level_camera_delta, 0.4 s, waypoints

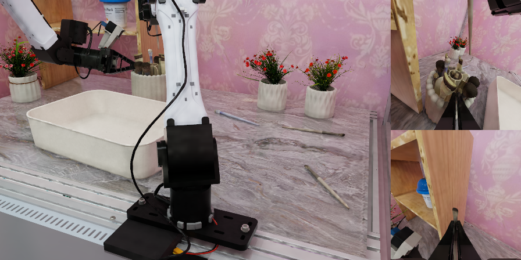R -115 80 1106, -20 1 98, 98 -1 20, 6. L -183 247 1074, 99 16 2, 7 -30 -95, 4. Camera 378, 0 39 92, 100 0 0

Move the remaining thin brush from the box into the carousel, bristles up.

R504586478504499504498 L499514498495500503501
